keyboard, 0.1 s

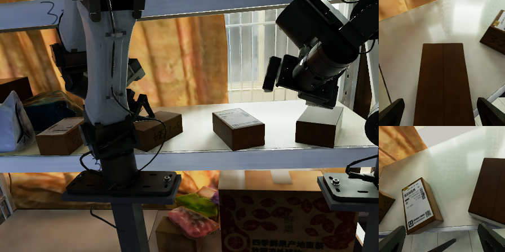R 200 161 575, -10 57 81, 93 35 -13, 92. L -150 209 669, 48 64 61, 79 0 -62, 92. Camera 296, -3 35 94, 100 8 0

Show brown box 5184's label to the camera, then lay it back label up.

-
